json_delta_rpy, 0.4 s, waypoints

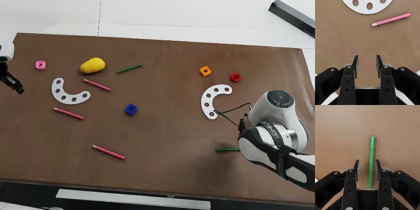R 344 -335 58, -1 -3 -100, -99 -11 1, 33. L 443 539 217, -1 -4 -100, -51 -86 4, 34. Camera 14 -5 929, 48 2 -87, 6 -100 1

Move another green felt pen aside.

{"right": {"position": {"x": -11.2, "y": 19.6, "z": -8.5}, "rotation": {"roll": 1.7, "pitch": -0.2, "yaw": -1.9}}, "left": {"position": {"x": -7.6, "y": 16.0, "z": 17.7}, "rotation": {"roll": 2.2, "pitch": -0.6, "yaw": 3.7}, "grip": 0.38}}
